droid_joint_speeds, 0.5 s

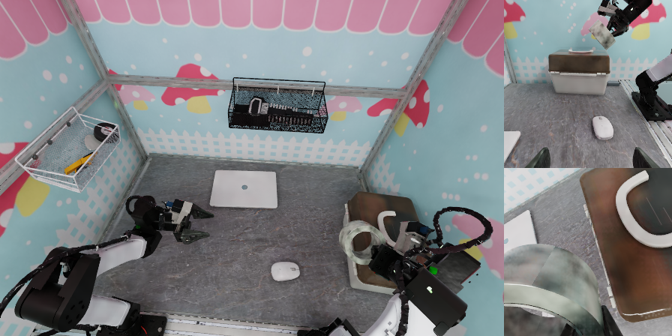R joints -51 50 70 -76 -34 -15, 187 -381 292, 72 -1 -69, -29 -91 -29, 18. L joints -10 83 30 54 81 -2, 255 93 230, 0 -100 0, -100 0 2, 64. Camera -74 -62 874, 67 4 -74, 8 -100 1

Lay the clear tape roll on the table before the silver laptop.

[0.48, 0.02, -0.21, 0.50, -0.15, 0.12, 1.00, 0.00, 0.00, 0.00, 0.00, 0.00, 0.00, 0.35]
